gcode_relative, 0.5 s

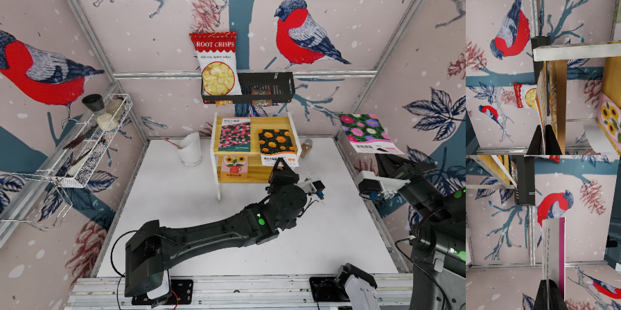R 248 -314 439, 97 25 3, -3 -1 100, 3. L 294 -86 352, 99 -14 0, 1 5 -100, 3. Camera -52 63 796, 65 0 -76, -1 -100 0

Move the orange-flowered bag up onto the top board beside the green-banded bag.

T1 G91 G1 X0.0 Y0.0 Z0.0 A0.0 B0.0 C0.0 S0.0
T2 G91 G1 X11.1 Y-3.2 Z-3.7 A-0.1 B0.5 C0.1 S0.0
